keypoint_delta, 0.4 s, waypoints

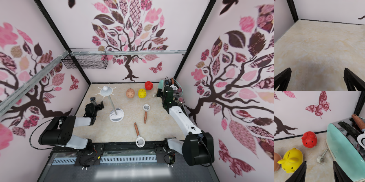R 225 560 481, 3 38 92, 99 11 -8, 49. L -405 715 435, -19 37 91, 98 2 20, 95. Camera 799, 0 77 64, 100 0 0

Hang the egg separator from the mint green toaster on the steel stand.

R612433613534585453523570436
